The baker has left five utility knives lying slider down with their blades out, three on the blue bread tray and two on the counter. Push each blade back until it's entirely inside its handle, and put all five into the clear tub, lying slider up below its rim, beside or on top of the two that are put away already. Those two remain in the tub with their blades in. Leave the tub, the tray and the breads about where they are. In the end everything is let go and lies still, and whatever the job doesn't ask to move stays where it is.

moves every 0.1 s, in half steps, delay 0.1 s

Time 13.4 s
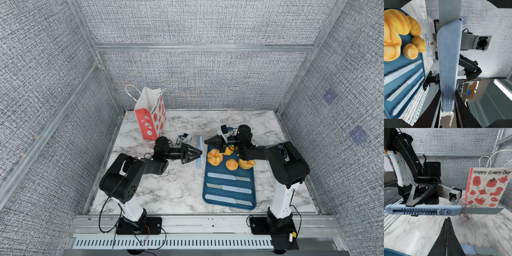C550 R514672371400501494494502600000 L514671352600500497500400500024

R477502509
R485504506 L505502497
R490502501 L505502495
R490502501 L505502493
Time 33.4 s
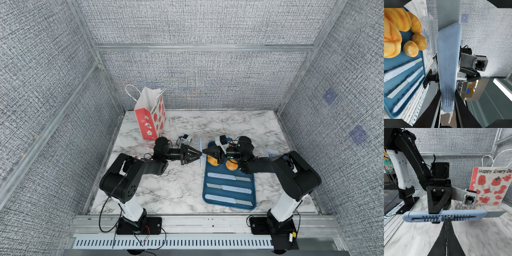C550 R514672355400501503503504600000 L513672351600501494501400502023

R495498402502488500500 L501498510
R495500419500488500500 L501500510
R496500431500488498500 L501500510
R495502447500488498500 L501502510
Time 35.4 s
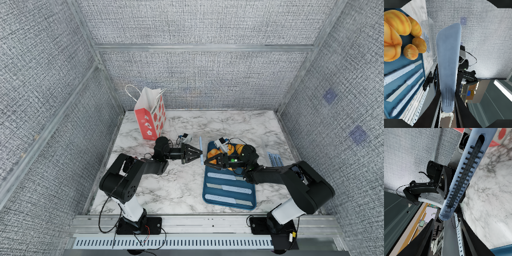C550 R516673342400500496499599516046 L514671352600501497501400501023

R507496505454500500500
R508492503480500501500
R508492503492500501500
R508492503
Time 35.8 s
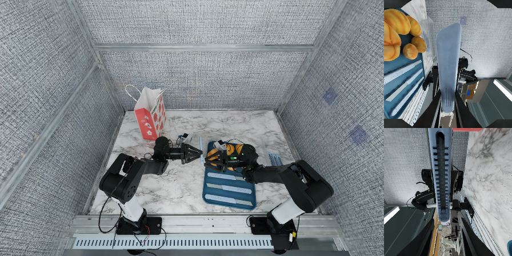C550 R516673342400500496500600496046 L514671352600500497500400501023

R508492503 L500504500
R506494503 L500504500
R504494501 L500506500
R502494498 L500504500
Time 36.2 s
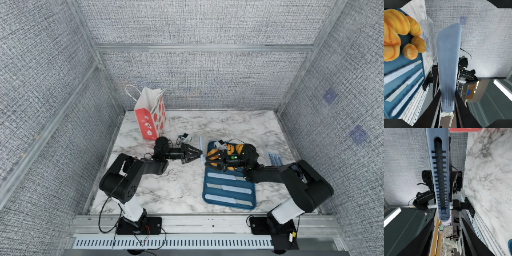C550 R517673342400500496500600495046 L514671352600500497500400501023

R500494498 L500504500
R500494498 L500504500
R500494498 L500504500
R500496500 L500506498
L500504498
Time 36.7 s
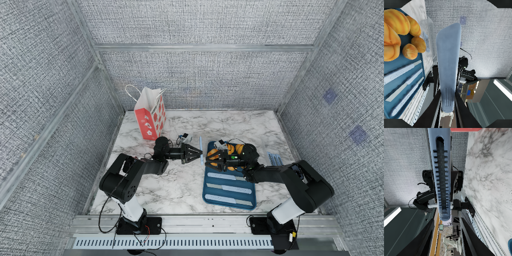C550 R517672342400500496500600495046 L514671352600500497500400501023

L500504498
hold
hold
R486500502502504500500
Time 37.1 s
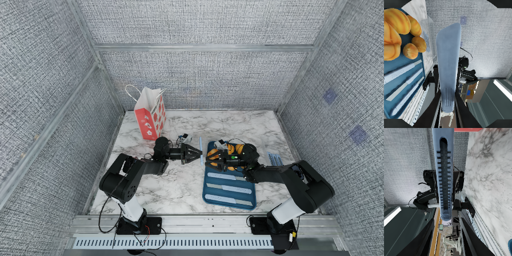C550 R517672342400500496500600496046 L514671352600500497500400501023

R469498504504506501500
R459498502
R456500500502504498500
R469508504498502498500
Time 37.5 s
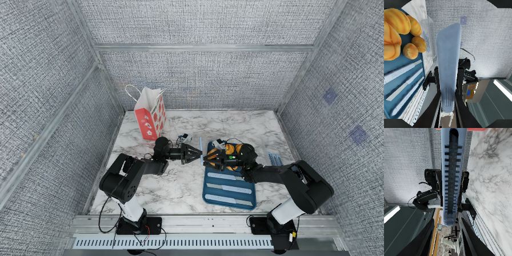C550 R513670341400498496498600499046 L514671352600500497500400501023

R479516505
R489520507494502497500
R491520505494502497500
R493516505496502497460
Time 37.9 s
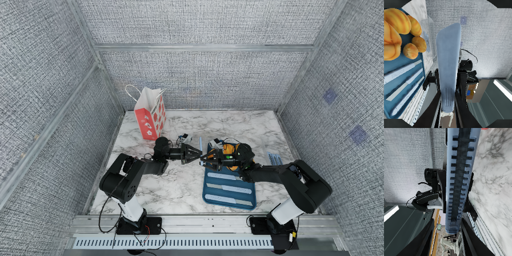C550 R511670341400499496499600500046 L514671352600500497500400501023

R494514503496502497460
R494506503500502500475
R494502503500502500477
R495502503500502500477
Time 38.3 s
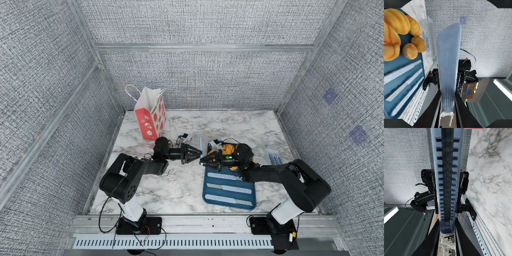C550 R511671342400500496500600498024 L514671352600500497500400501023

R495502503500502500477
R495502503 L498502502500500502523
R497502504 L498502502500500502523
R516506504500508498490 L481506507500492502521
